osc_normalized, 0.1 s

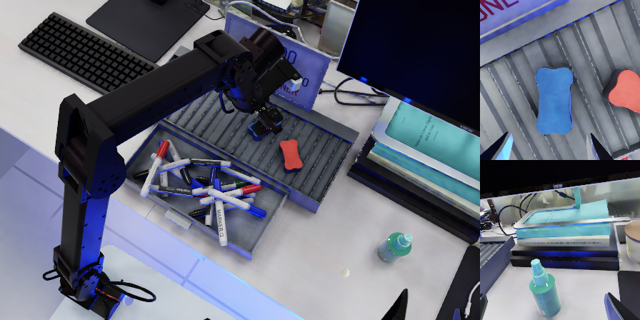R 241 -256 165, 98 19 -7, 18 -97 -17, 88. L 444 161 132, 27 -14 -95, -46 -89 1, 55. Camera 25 -26 867, 38 21 -90, 48 -88 0

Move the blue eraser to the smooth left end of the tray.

[0.000, 0.000, 0.000, 0.000, 0.000, 0.000, -1.00, 0.018, -0.015, -0.046, 0.000, 0.000, 0.000, -0.22]
